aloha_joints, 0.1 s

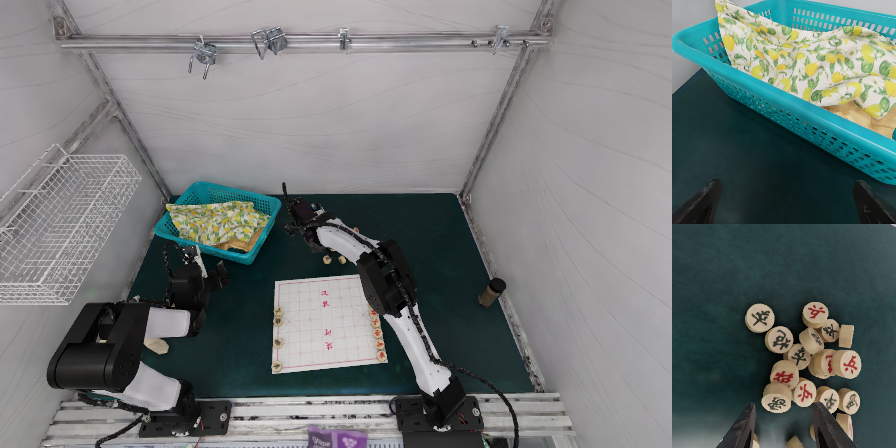R joints 36 139 117 -48 30 18, 490 -48 55, 53 -24 -81, 11 -93 34, 40. L joints -1 89 21 43 -13 -7, 376 330 79, 88 21 -42, 24 -97 1, 93. Camera -127 -52 872, 64 -1 -77, -2 -100 0
[-0.022, 1.546, 0.359, 0.744, -0.232, -0.116, 1.00, 0.624, 2.421, 2.037, -0.834, 0.532, 0.321, 0.43]

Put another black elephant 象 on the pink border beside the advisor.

[-0.022, 1.546, 0.359, 0.744, -0.232, -0.116, 1.00, 0.624, 2.455, 2.059, -0.852, 0.530, 0.321, 0.44]
